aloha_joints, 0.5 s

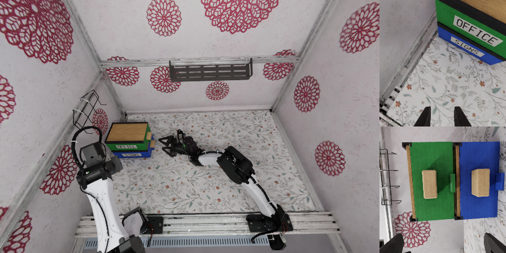R joints 48 141 90 45 -23 90, 389 226 116, 32 95 -8, -4 -6 -100, 85. L joints 29 55 63 -63 -1 -1, 207 422 229, 50 28 -82, 50 -87 0, 28. Camera -115 52 888, 64 1 -77, -2 -100 -3
[0.510, 0.969, 1.108, -1.103, -0.012, -0.023, 0.30, 0.829, 2.457, 1.579, 0.785, -0.409, 1.578, 0.93]

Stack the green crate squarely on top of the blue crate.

[0.510, 0.969, 1.108, -1.103, -0.012, -0.023, 0.30, 0.811, 2.397, 1.541, 0.818, -0.429, 1.580, 0.92]
